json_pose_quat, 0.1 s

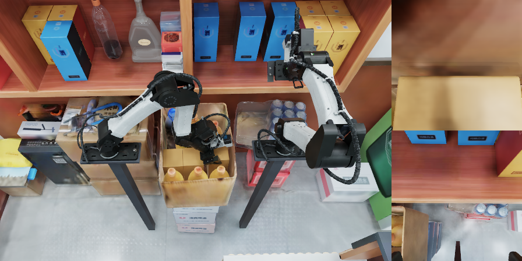R 214 -309 167, 62 0 -79, 1 -100 1, 93. L 77 -93 -169, 2 -63 -77, -100 -4 0, 79. Camera -482 6 868, 55 0 -84, -2 -100 -1
{"right": {"position": [0.214, -0.309, 0.167], "rotation": [0.001, 0.945, 0.004, 0.327], "gripper": 0.093}, "left": {"position": [0.077, -0.093, -0.169], "rotation": [0.234, 0.678, -0.653, 0.242], "gripper": 0.079}}

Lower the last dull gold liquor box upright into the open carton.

{"right": {"gripper": 0.094}, "left": {"position": [0.083, -0.105, -0.160], "rotation": [0.250, 0.671, -0.641, 0.278], "gripper": 0.037}}
